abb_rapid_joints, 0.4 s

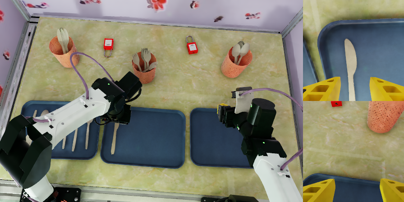R joints 0 69 35 -8 -8 -7, 337 -289 116, 73 12 -68, 16 -99 0, 52. L joints -38 109 79 -60 -3 -34, 282 105 62, 1 5 -100, -5 -100 -5, 33. Camera 57 -23 879, 34 1 -94, 7 -100 1
T_ROB_R: MoveAbsJ [0.3,69.2,34.7,-8.2,-7.8,-7.1], vmax, fine, tool0;
T_ROB_R: g_MoveTo 52.1;
T_ROB_L: MoveAbsJ [-37.9,108.9,78.8,-60.4,-2.8,-33.8], vmax, fine, tool0;
T_ROB_L: g_MoveTo 33.0;

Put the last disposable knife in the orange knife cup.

T_ROB_R: g_MoveTo 52.5;
T_ROB_L: MoveAbsJ [-36.5,106.4,77.5,-60.7,-0.1,-34.7], vmax, fine, tool0;
T_ROB_L: g_MoveTo 32.1;
